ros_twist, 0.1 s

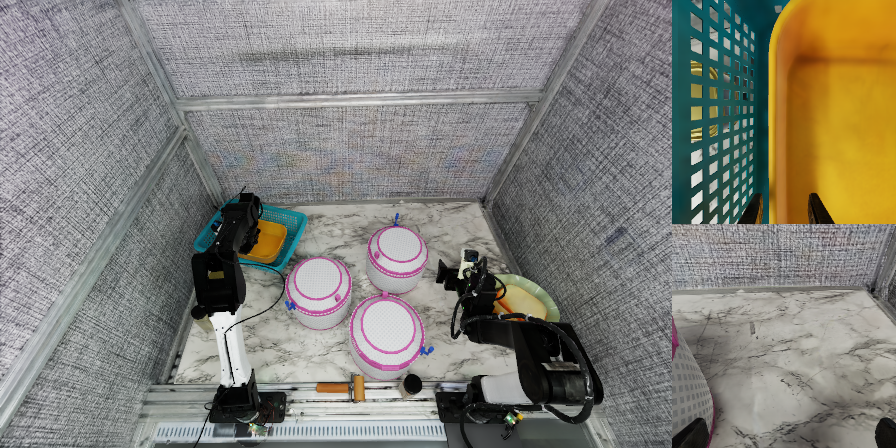R 381 -322 118, 96 -6 -27, -6 -100 1, 91. L 470 401 88, 13 37 -92, 96 -28 2, 25. Camera -104 47 903, 64 2 -77, 0 -100 -2

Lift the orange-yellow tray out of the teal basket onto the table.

right_twist: {linear: {x: 0.000, y: 0.000, z: 0.000}, angular: {x: 0.00, y: 0.00, z: 0.00}}
right_gripper: {position: 0.091}
left_twist: {linear: {x: -0.010, y: 0.001, z: -0.053}, angular: {x: 0.00, y: 0.06, z: -0.01}}
left_gripper: {position: 0.025}
